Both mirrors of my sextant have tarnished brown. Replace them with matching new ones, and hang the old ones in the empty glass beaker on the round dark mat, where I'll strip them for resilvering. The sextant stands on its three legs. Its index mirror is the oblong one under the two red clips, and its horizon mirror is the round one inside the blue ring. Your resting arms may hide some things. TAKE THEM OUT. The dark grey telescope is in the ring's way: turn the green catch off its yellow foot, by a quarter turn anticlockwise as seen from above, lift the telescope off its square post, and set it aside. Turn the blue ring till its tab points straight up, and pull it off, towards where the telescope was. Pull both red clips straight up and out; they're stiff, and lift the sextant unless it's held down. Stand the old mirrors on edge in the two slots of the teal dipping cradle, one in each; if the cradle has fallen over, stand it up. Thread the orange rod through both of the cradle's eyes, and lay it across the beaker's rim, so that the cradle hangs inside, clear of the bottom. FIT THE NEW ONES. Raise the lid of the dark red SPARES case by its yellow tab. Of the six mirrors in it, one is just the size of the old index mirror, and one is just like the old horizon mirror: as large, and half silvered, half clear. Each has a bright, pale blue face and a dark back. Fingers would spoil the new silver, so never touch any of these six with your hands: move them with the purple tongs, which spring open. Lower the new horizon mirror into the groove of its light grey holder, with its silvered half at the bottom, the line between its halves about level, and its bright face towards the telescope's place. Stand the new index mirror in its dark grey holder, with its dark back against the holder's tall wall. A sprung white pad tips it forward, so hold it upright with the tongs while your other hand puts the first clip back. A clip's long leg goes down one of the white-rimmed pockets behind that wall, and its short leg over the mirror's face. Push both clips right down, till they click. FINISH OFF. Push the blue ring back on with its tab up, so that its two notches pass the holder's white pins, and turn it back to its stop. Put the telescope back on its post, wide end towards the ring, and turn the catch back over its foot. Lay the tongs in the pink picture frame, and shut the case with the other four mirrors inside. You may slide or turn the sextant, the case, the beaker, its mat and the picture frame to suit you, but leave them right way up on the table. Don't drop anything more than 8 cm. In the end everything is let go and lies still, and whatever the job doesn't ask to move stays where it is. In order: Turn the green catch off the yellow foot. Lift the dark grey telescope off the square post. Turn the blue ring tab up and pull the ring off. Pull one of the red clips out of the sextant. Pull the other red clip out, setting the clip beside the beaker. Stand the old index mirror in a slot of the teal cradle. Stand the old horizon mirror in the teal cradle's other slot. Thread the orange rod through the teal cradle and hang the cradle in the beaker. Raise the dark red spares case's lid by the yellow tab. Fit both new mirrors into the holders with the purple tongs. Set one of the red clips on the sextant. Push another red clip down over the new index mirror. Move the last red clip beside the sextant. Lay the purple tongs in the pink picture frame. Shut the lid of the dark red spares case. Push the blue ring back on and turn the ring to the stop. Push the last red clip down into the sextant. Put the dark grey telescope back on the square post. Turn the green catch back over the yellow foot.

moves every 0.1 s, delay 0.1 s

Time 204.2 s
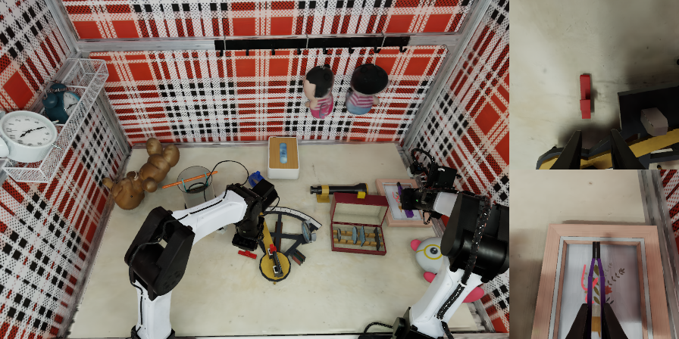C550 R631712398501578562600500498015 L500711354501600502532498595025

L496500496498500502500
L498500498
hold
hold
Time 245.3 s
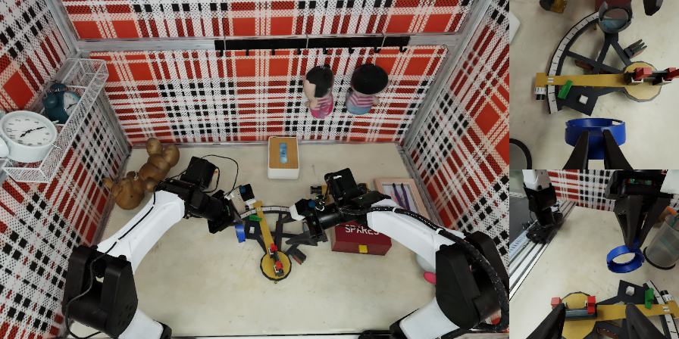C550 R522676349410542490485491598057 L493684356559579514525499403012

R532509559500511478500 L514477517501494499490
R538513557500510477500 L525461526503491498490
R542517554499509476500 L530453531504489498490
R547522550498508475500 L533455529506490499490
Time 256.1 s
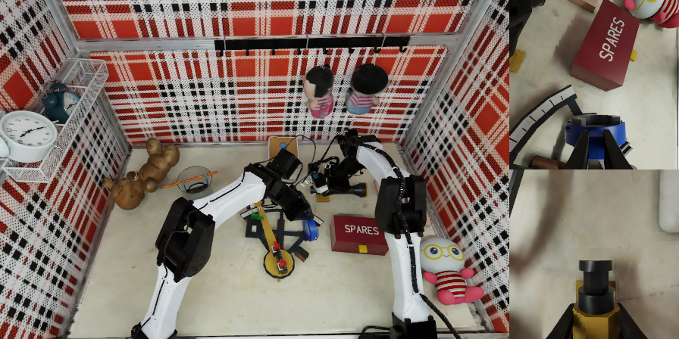C550 R562714406458591504504498600036 L545692364567574491524467409012

L494504498473502493490
L494504497474502493490
L494504496478502494490
L495503495481502496490
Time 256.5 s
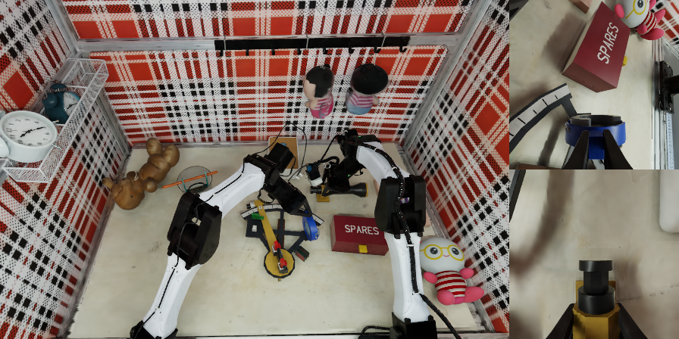C550 R562714406458591503504498600036 L545692367571566475521446419012

L495502493486502497490
L495501492490502498490
L495501491493502498490
L496501491493502499490
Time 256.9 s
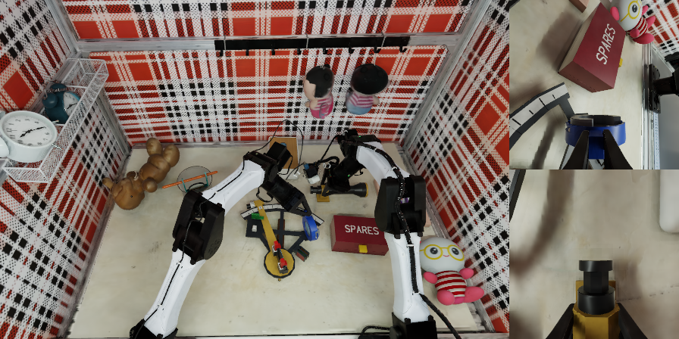C550 R562714406458591503504498600036 L544693368572562470520439424012

L496501491493502499490
L495501491493502499490
L496501491494502499490
L497500493495501499490
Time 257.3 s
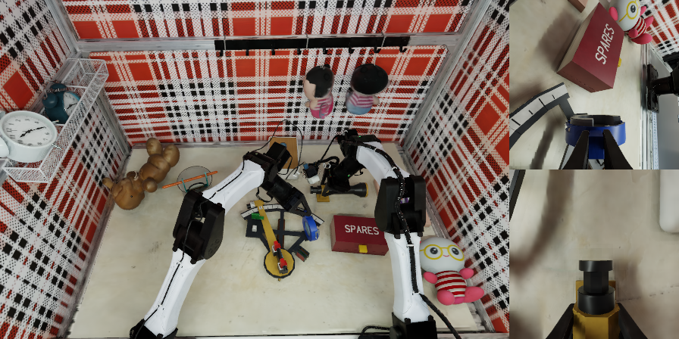C550 R562714406458591503504498600036 L544693367573561468519437424012

L497500495496501500490
L497501496
L498500498
L498500499
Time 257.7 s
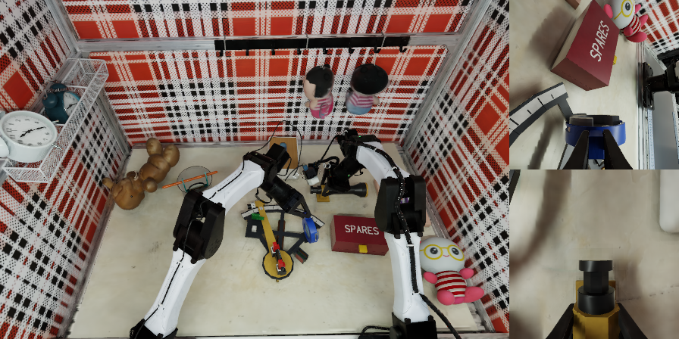C550 R562714406458591503504498600036 L544693366573559465517435426012

hold
hold
L499500500499499501519
L499500500499499501519
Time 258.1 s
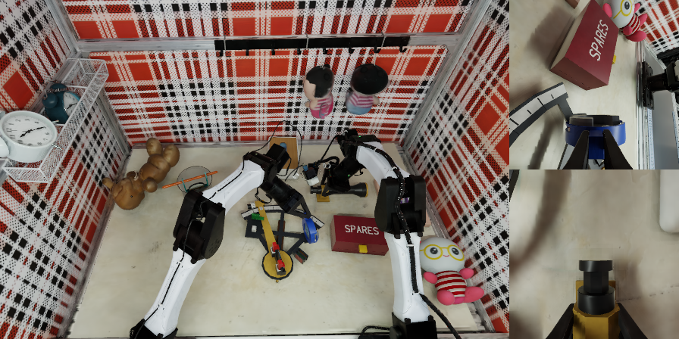C550 R562714406458591503504498600036 L544693366573559465516435426013

L499500500499499501516
L502500505
L502500505504500499500
L502500505504500499500
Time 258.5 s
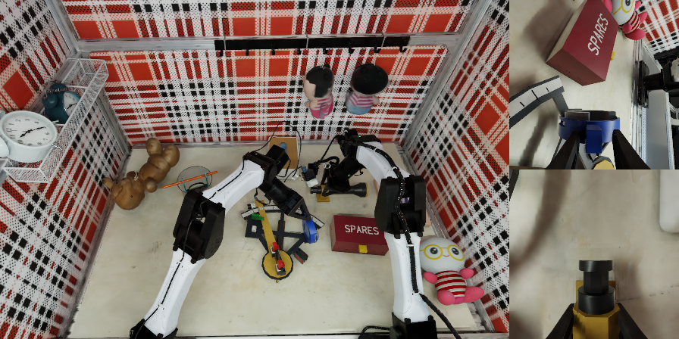C550 R562714406458591503504498600036 L543693364572559463519432429029

L502499505504500499500
L502499504504500499500
L501500503503500499500
L501500502
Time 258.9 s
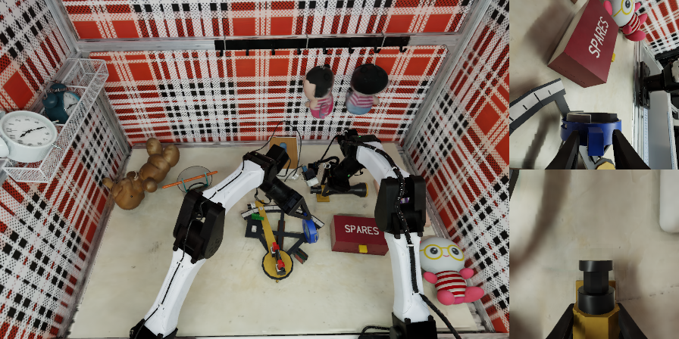C550 R562714406458591503504498600036 L543693365572559464518433428029

hold
hold
L490494503
L481486507
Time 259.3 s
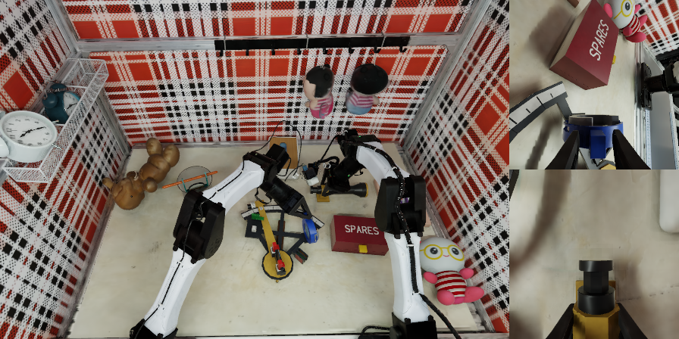C550 R562714406458591503504498600036 L544693366573558464518434427029

L467476513504499500517
L459468517509498498517
R498487499 L448465512512497500509
R496475499 L442456507516496500500
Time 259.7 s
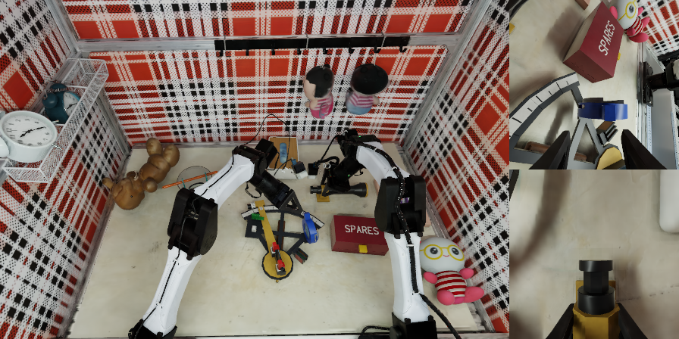C550 R562714406458591504504498600036 L534690371574560468521435427046

R487456495503500501490 L439450501520496501500
R478441489505501503490 L438451499521495502500
R463435479508501504490 L437461494521495504500
R452424475512501506490 L437469492520494506500
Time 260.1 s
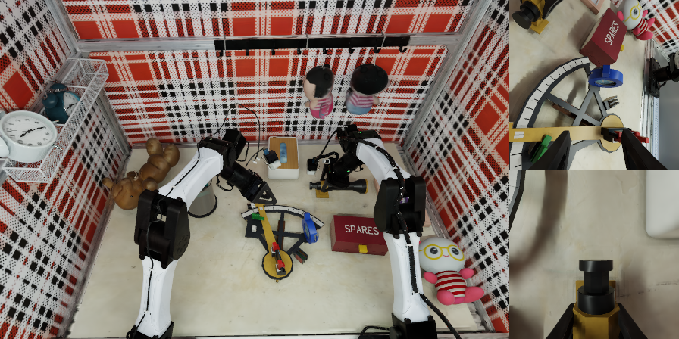C550 R560708406458591505505496600036 L514679372574565483528447420046

R444422474515502508490 L437477486519494508500
R441428478516504510490 L437480483519494509500
R441440478513506511490 L438484477519494510500
R440450478510507511490 L439487474519493511500
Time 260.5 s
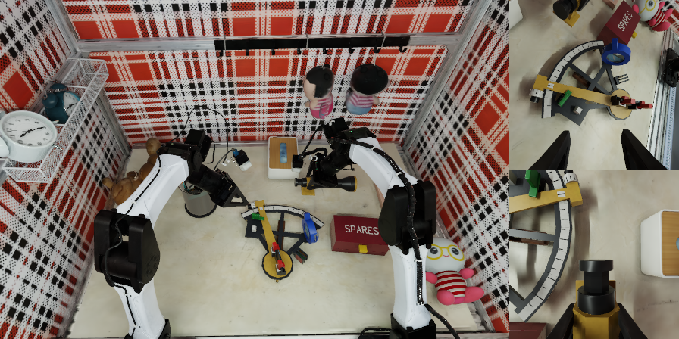C550 R543691397454588513505488599036 L493673367570572500539462416046

R439456476507507510490 L441494470518493512500
R439457474505507509490 L442498468518493513500
R440458471501507507490 L447504467516493514500
R442460469498508505490 L451508467515494515500
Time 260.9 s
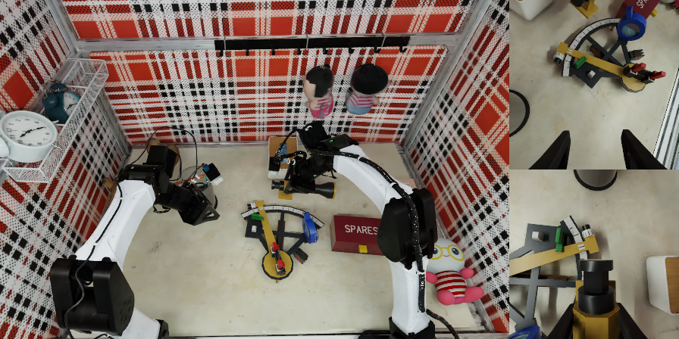C550 R523684388450585516509487599036 L474673356560578517551479417046

R444465467495508500490 L462509473513495513500
R444472465492507497490 L469510478511496512500
R454496466490506494490 L481505489508498508500
R467519465488505491490 L490501497505500505500
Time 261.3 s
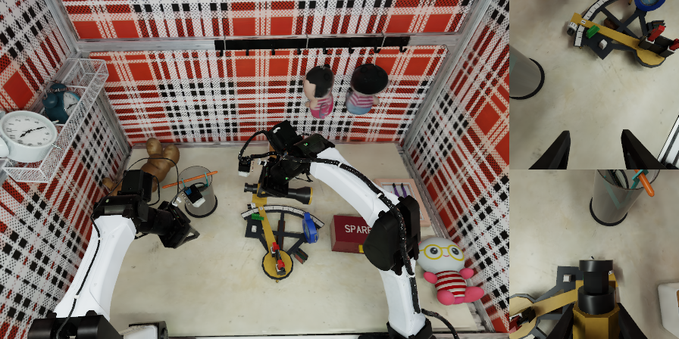C550 R503675378449585514512491599036 L462677346549582529558494419046

R487533472490505491490 L496497502504501503500
R496532484496505495490 L498497502503501502500
R500525494500504499490 L498497502503501502500
R499516500504503502490 L498497501
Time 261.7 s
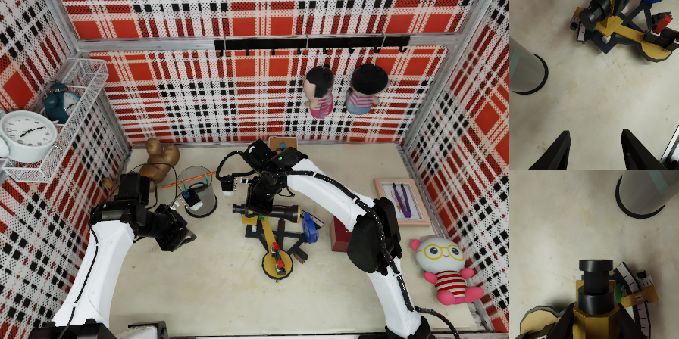C550 R498689368460592503515503599036 L461677346547582531559497419046

R493493504507501506490 L499497501
R491480506509500508490 L499497500
R491473505508500508490 L500497500
R493473502507500507490 L500497500
